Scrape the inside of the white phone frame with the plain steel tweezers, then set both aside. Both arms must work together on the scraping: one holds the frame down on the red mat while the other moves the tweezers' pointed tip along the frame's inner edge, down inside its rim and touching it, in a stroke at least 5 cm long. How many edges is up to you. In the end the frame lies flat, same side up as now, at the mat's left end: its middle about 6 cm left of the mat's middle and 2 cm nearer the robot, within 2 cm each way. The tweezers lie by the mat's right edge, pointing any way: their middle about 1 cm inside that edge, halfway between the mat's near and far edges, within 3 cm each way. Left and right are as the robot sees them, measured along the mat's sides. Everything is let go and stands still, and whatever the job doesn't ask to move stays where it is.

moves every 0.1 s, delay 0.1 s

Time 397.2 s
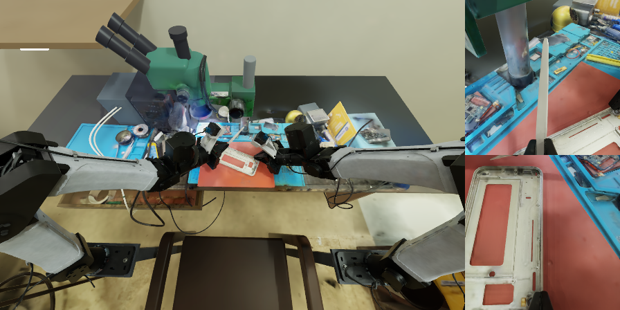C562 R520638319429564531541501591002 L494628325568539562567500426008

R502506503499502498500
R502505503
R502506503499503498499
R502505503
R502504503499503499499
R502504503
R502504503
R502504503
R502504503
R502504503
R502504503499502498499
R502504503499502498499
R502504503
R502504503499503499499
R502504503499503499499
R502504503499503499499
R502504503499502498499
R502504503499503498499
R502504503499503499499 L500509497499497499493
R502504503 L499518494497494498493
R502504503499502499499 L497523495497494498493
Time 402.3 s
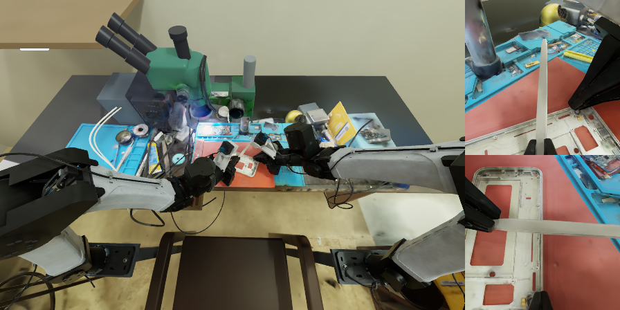C562 R519638318428563529539501592001 L505633314564535568573498432008

R504504506499504498499 L515505492497503502493
R504504506499504498499 L511504500497505503493
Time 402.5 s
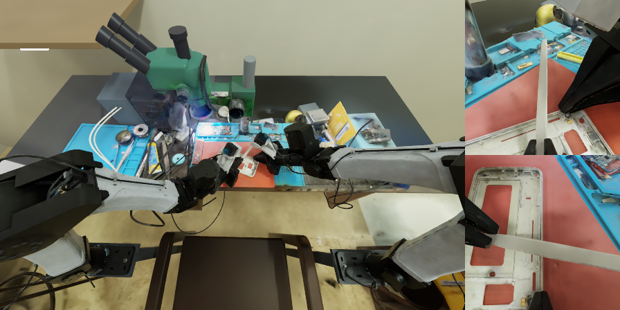C562 R519638318428563529539501592001 L508633313564535568573498432008

R504504506499504498499 L511503508498506503493
R504504506500504498499 L509488509499506502493
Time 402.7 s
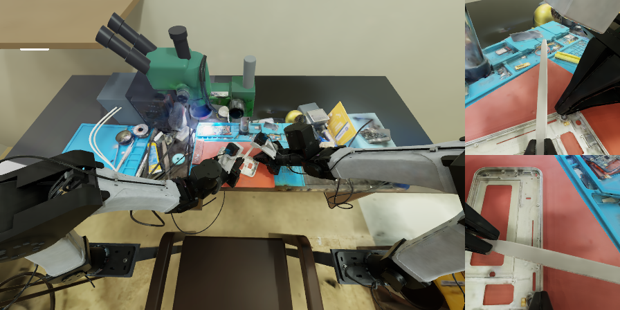C562 R519638318428563529539501592001 L509633313564536568573498432008

R504504506499504498499 L507473509501505500493
R504504506499504498499 L505466506502504499493
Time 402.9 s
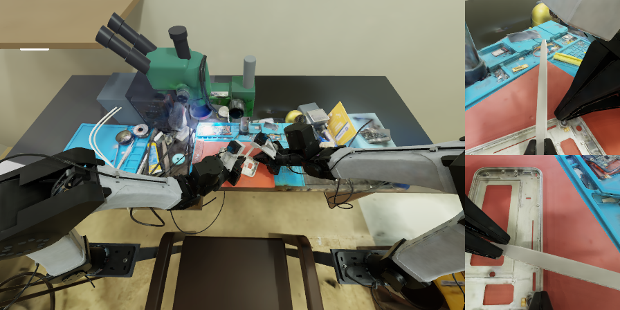C562 R519638318428563529539501592001 L510633314565537566572497431008

R503494504500504498499 L490462501500500500493
R502485503500504498499 L478458498499496499493
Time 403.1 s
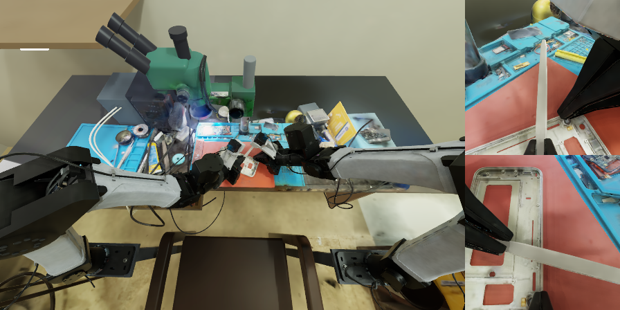C562 R519638318428563529539501592001 L509633315564540565572498430008

R502484503499504498499 L480460498500496498493
R502482503500504499499 L477470488496493501493
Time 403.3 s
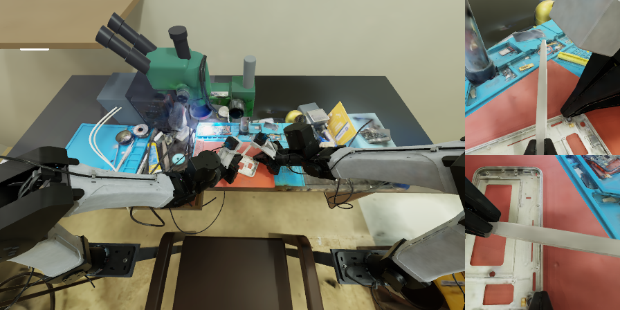C562 R519638317429564529539501592002 L506628314564541566573498431008

R502478505501504500499 L474481480492490504493
R502478506502503501499 L478487481492491504493
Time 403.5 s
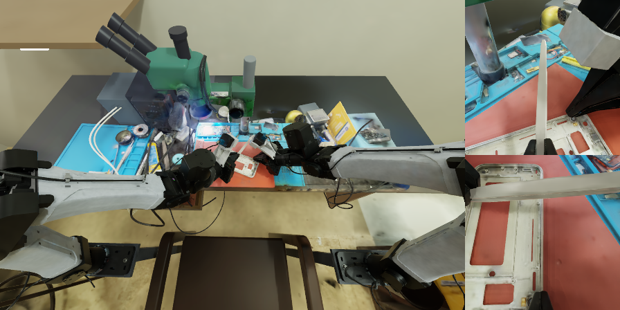C562 R520638317430566529540502592001 L502625313561543567575497434008

R501478507503503501499 L478485481492490503493
R499478509504503502499 L476486485492489503493
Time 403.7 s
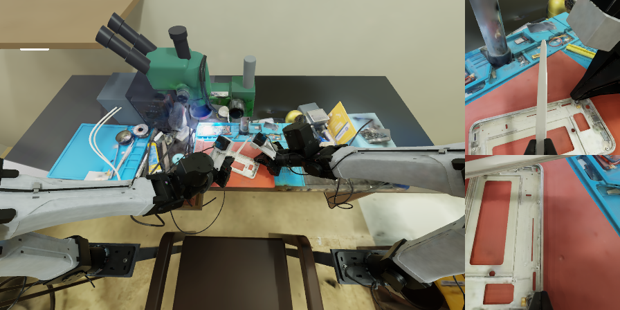C562 R520638316431567528540503592001 L499625309557548567578496437008

R499478510504503503499 L472488486492488504493
R499478510504503503499 L479487490495491502493
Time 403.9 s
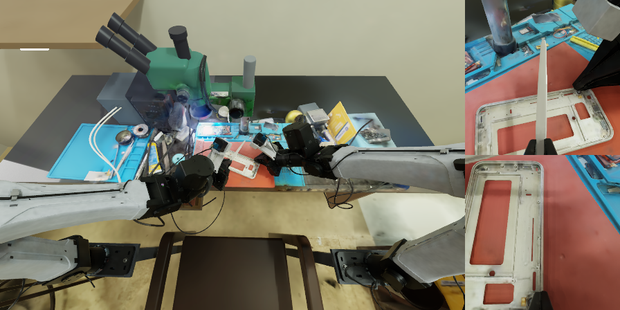C562 R520638316432568528540503592001 L496624306552552568581496441008

R499478510504503503499 L483487491496492502493
R498479511505502503499 L484490491495493502493
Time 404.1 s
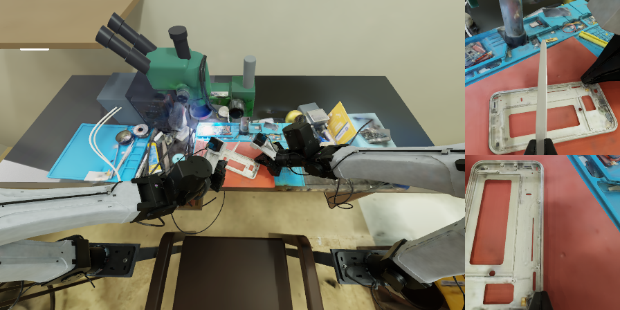C562 R521638315432568527541504591001 L493624305548555568584495445008

R496479513506502504499 L485488491495493501493
R495480513507501505499 L488483493497494500493
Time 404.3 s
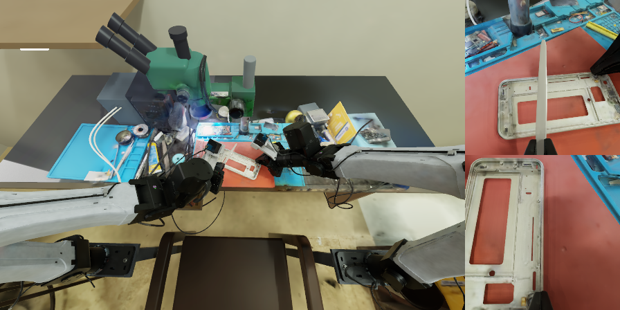C562 R521638315434570527541505591001 L491625303544559568585496448008

R494481513507501505499 L491484495498495499493
R493481512507500505499 L493485496499496499493
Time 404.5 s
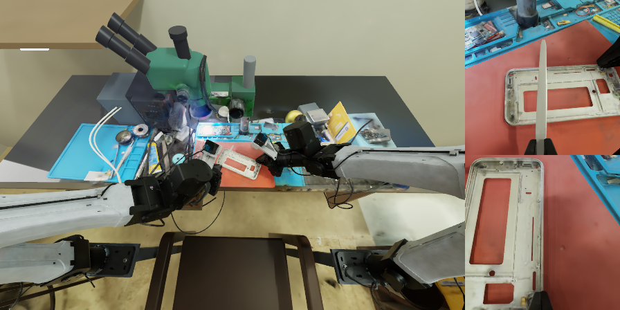C562 R522638315434570527542504591001 L488625302541561567587496451008

R492482510506499506499 L494486497499497499493
R492483509506499506499 L495485497500497499493
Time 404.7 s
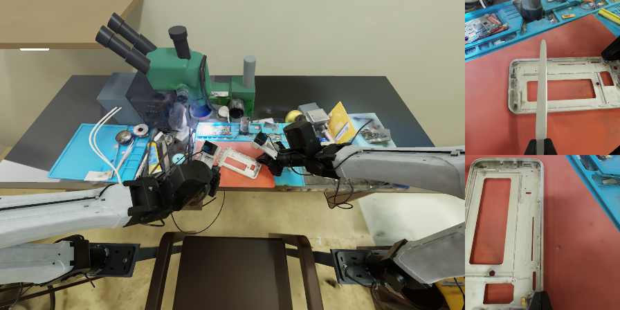C562 R522637316435570529543503590001 L487626301539563567588496452008

R493486507505499505499 L496484498
R495490505503499504499 L498482499501498497493
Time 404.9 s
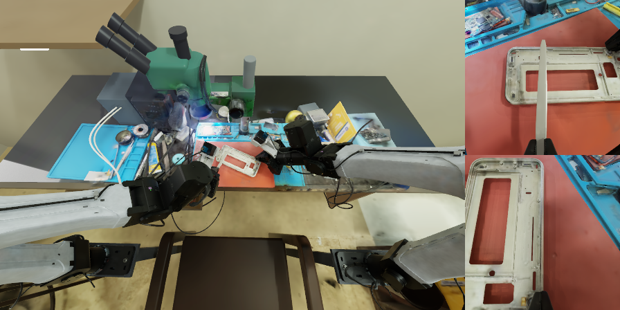C562 R521636317433568530543502590001 L486627300537565566588497453008

R496495502 L500481500502499497493
R498498500 L500481500502499497493
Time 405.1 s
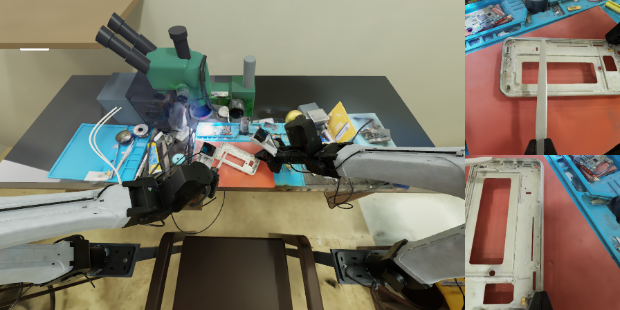C562 R520634318432566532543500590001 L486627300537565566589497454008

L501481501503500497493
L502480501503500496493
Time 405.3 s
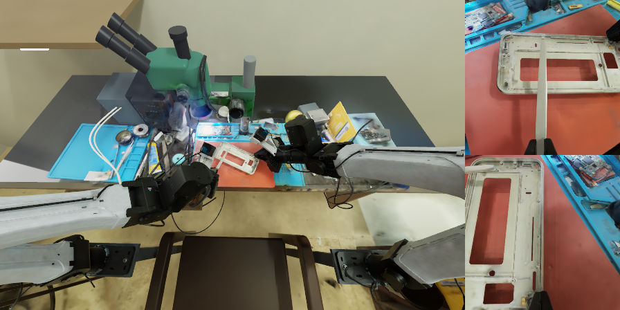C562 R520633318431565532542500591001 L485627300536566566589497454008

R501502499 L503482501503500497493
R501502499 L502488501
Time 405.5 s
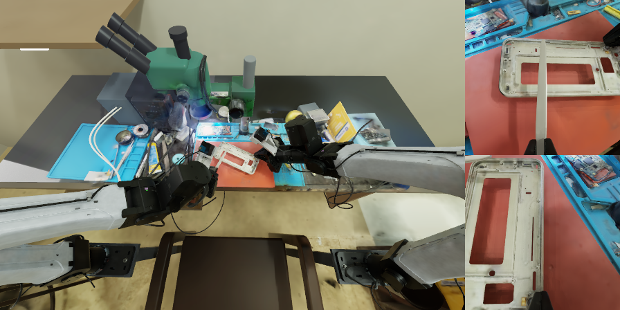C562 R520633318431565532542501591001 L485625300538564567589496454008

R501502499 L502495501
R501502499 L502497501
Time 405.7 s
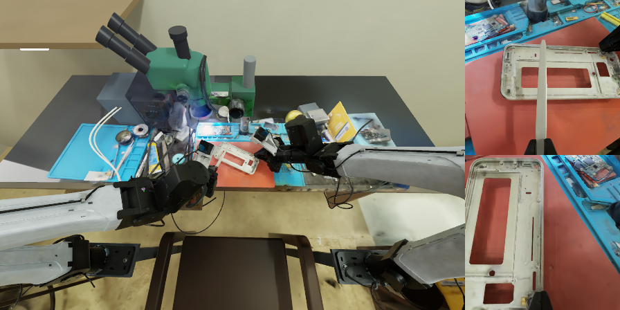C562 R520633318431565531542501591001 L485623300538563568589496454008

R501502499 L502497502
R500502499 L502497501
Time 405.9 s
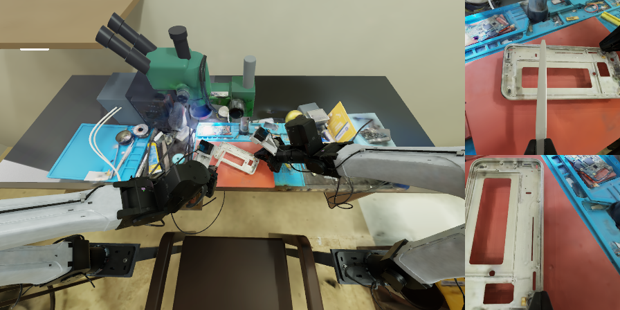C562 R520633318431565531542501591001 L485623300538563568589496454008

R500502499
hold
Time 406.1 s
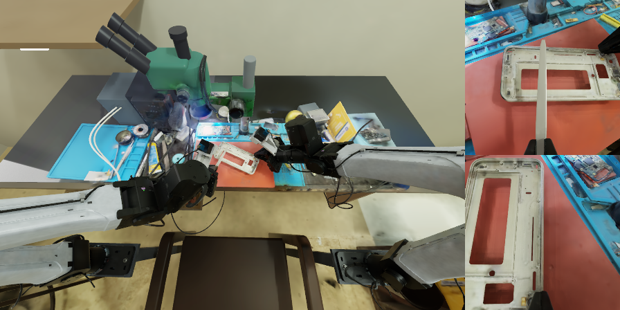C562 R520633318431565531542501591001 L486623300538563568589496454008

R500502499
hold
R501502499
R498503494499503499499
R496505490499507498499
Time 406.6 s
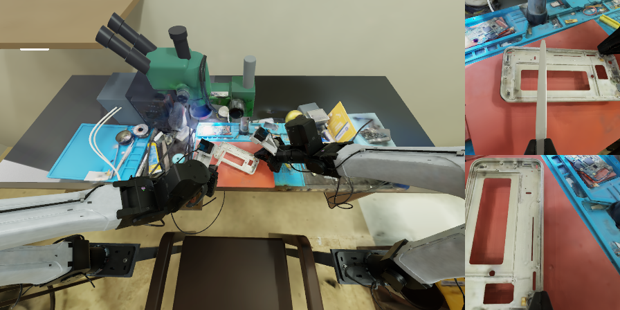C562 R520633318431565531542501591001 L486623300538563568589495454008

R491505485499514498499
R486504480499519498499
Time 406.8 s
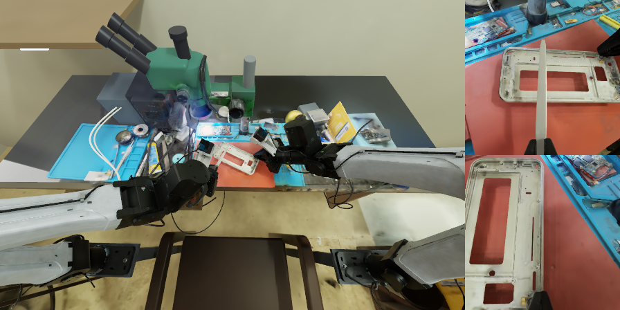C562 R519634317432566533545502589001 L486623300538563568589496454008

R482497482500525499499
R481492487501529499499
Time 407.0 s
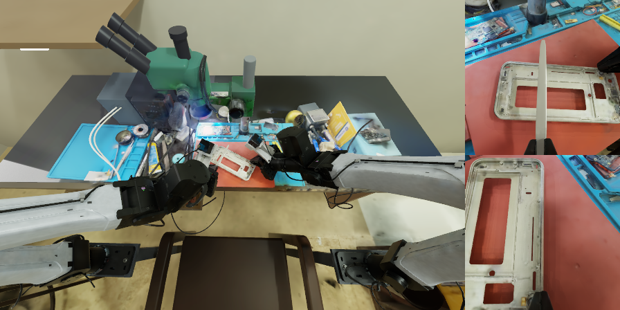C562 R515635311435567535550503586001 L486623300538563568589496454008

R484496489500533498499
R486503489500535497499
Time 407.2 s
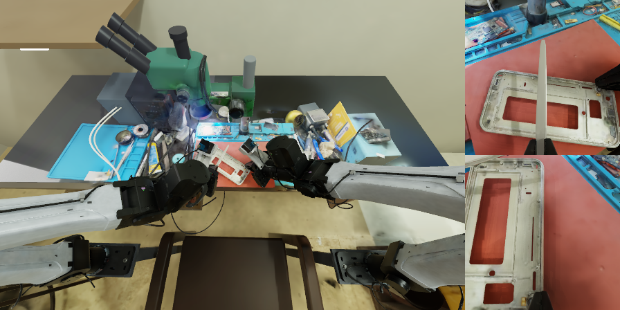C562 R510634307440568541559503581001 L486623300538563568589496454008

R487503491500536496499
R490507490499536495499
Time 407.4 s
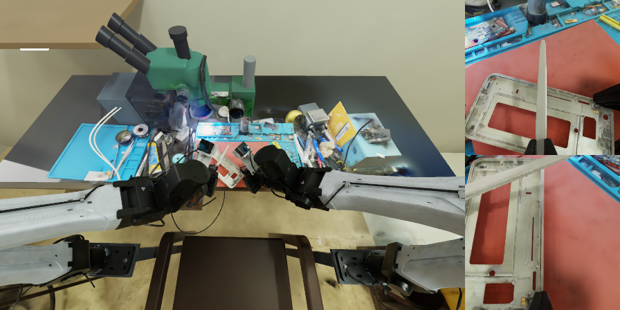C562 R505633303445568549569504572001 L486623300538563568589496454008

R498514493499532494499
R504518495500528494499
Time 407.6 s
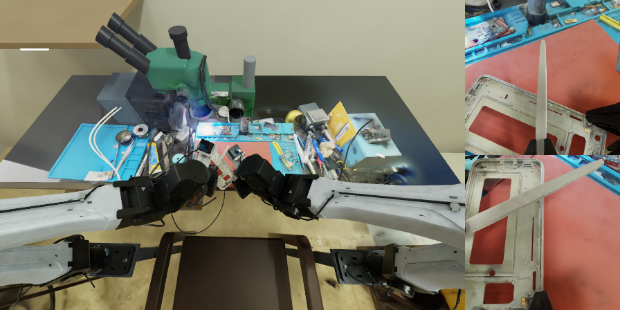C562 R500632300452569555578504563001 L486623300538563568589496454008

R514526499501521494499
R518532502501515494499
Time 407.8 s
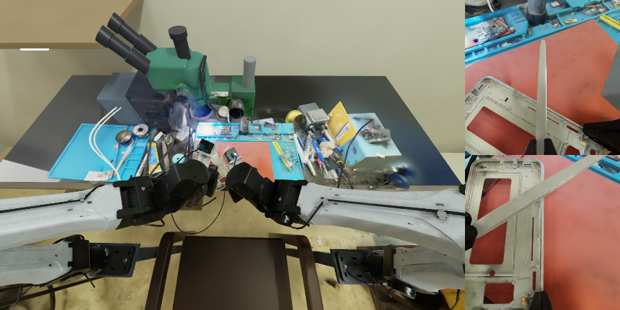C562 R499634298459570559584505554001 L486623300538563568589496454008

R517525503502509494499
R514520503502506494499
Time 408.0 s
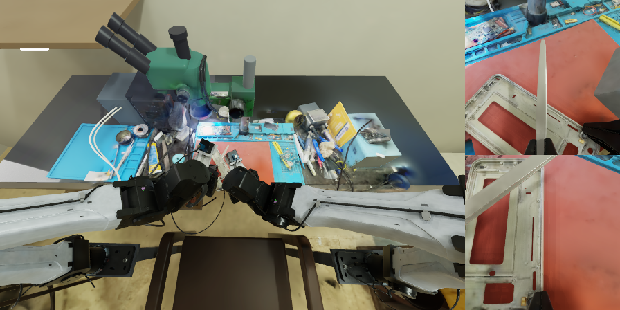C562 R501636298463571560587504549001 L486623300538563568589496454008

R508507504503504497519
R504499505503503498519
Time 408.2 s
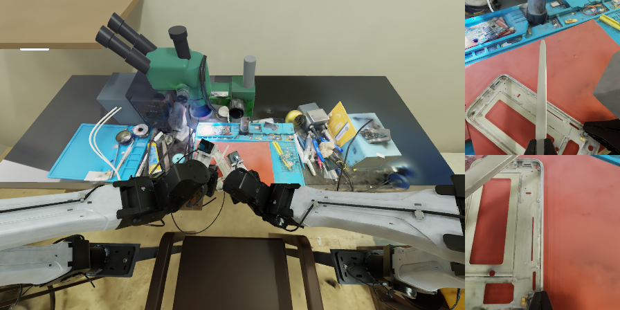C562 R501638298464571561588504547003 L486623300538563568589496454008

R504489505503503498514
R504479504504503498500
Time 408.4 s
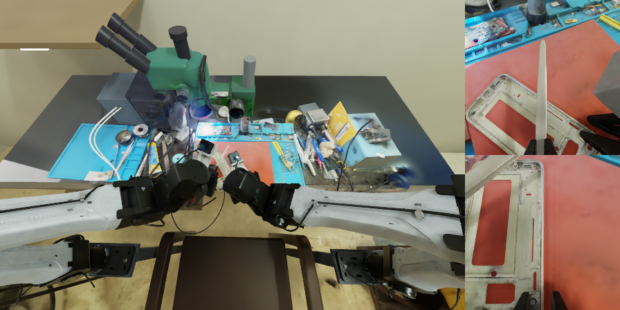C562 R501637298464571561588504547019 L486623300538563568589496454008

R515472501502502496506
R527467499501501495506
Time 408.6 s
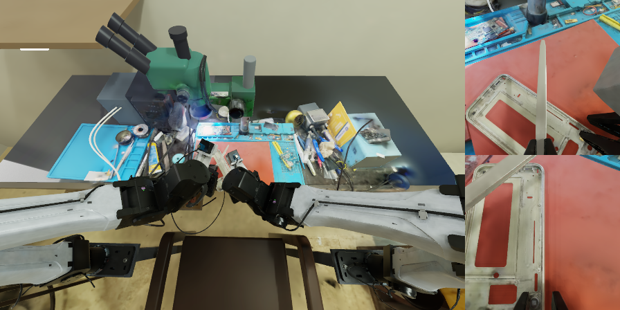C562 R501635298464571561588504547020 L486623300538563568589496454008

R540474496501501495517
R549486492501501495514
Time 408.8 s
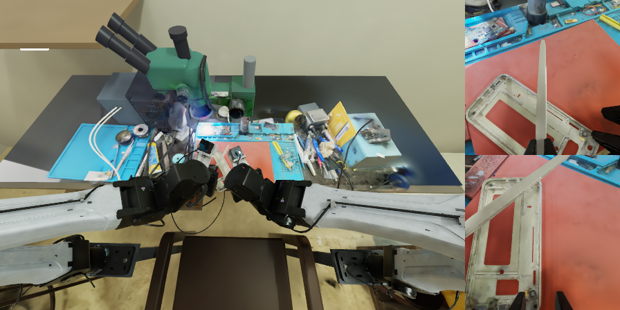C562 R503628298463570562588505547028 L486623300538563568589496454008

R553502489500500494507
R552508488500499493514 L505503501498499501493
